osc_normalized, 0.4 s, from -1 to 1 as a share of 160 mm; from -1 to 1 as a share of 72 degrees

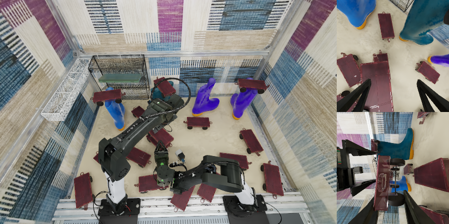R 252 100 157, 100 8 0, 0 -1 -100, 45. L 357 94 225, 49 16 -86, 55 -82 16, 93. Camera -114 57 879, 63 0 -78, -2 -100 -2

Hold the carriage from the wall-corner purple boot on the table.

[-0.002, -0.001, 0.003, 0.003, 0.000, -0.001, 0.40, -0.048, 0.005, 0.004, 0.021, 0.011, 0.011, -1.00]
